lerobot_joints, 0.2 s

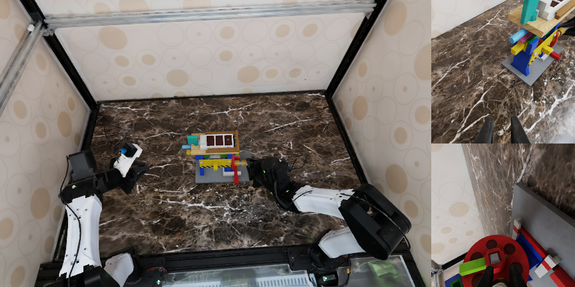R joints 35 83 26 27 10 108, 330 -111 91, 80 34 -49, -53 2 -85, 15. L joints 16 62 47 -40 50 48, 278 253 201, 57 -63 -53, -74 -67 0, 19. Camera -113 46 927, 54 -4 -84, -7 -100 0
{"right_j1.pos": 35.3, "right_j2.pos": 83.2, "right_j3.pos": 26.3, "right_j4.pos": 27.2, "right_j5.pos": 10.5, "right_j6.pos": 108.2, "right_grip.pos": 16, "left_j1.pos": 16.0, "left_j2.pos": 62.0, "left_j3.pos": 47.3, "left_j4.pos": -40.3, "left_j5.pos": 50.0, "left_j6.pos": 47.7, "left_grip.pos": 20}

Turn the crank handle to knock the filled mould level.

{"right_j1.pos": 34.4, "right_j2.pos": 83.4, "right_j3.pos": 29.4, "right_j4.pos": 28.7, "right_j5.pos": 8.2, "right_j6.pos": 106.9, "right_grip.pos": 14, "left_j1.pos": 16.0, "left_j2.pos": 62.0, "left_j3.pos": 47.3, "left_j4.pos": -40.3, "left_j5.pos": 50.0, "left_j6.pos": 47.7, "left_grip.pos": 20}
